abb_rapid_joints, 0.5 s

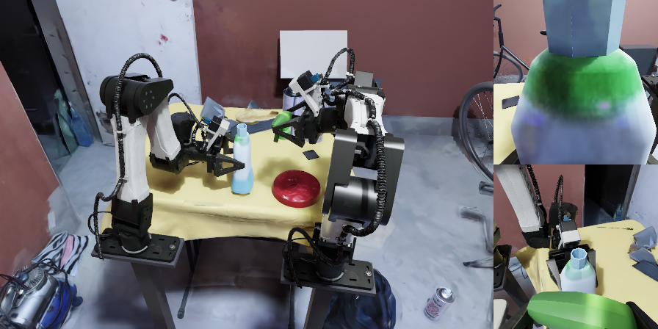R joints -6 62 52 -52 -71 -60, 225 -94 252, 25 92 -29, 96 -27 -1, 72. L joints -12 108 23 73 77 10, 254 10 108, 1 -100 -4, -100 -1 2, 70. Camera -476 -117 721, 75 12 -66, 16 -99 0
T_ROB_R: MoveAbsJ [-6.1,62.3,52.4,-52.3,-71.2,-60.3], vmax, fine, tool0;
T_ROB_R: g_MoveTo 71.8;
T_ROB_L: MoveAbsJ [-11.6,107.6,23.3,73.2,77.5,10.1], vmax, fine, tool0;
T_ROB_L: g_MoveTo 70.3;

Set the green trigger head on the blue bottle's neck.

T_ROB_R: MoveAbsJ [-6.1,62.3,52.4,-52.3,-71.2,-59.6], vmax, fine, tool0;
T_ROB_R: g_MoveTo 31.1;
T_ROB_L: MoveAbsJ [-11.5,108.5,22.6,73.4,79.1,10.7], vmax, fine, tool0;
T_ROB_L: g_MoveTo 29.8;
